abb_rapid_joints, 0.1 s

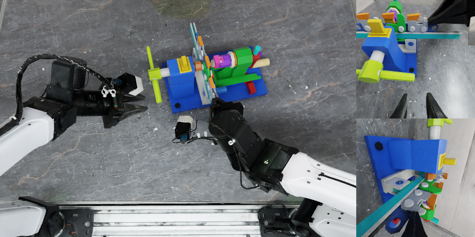R joints 53 72 30 5 34 -66, 275 -95 129, 84 20 -51, 50 9 86, 0. L joints -17 83 38 -6 48 42, 277 88 119, 19 -85 -50, -98 -22 1, 26. Camera 3 6 815, 32 -1 -95, -1 -100 1
T_ROB_R: MoveAbsJ [53.4,71.8,29.7,5.2,34.1,-65.9], vmax, fine, tool0;
T_ROB_R: g_MoveTo 0.0;
T_ROB_L: MoveAbsJ [-17.2,83.0,37.7,-5.6,48.4,42.1], vmax, fine, tool0;
T_ROB_L: g_MoveTo 26.0;

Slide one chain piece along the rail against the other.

T_ROB_R: MoveAbsJ [53.4,71.9,29.7,5.6,34.0,-66.1], vmax, fine, tool0;
T_ROB_L: g_MoveTo 25.6;
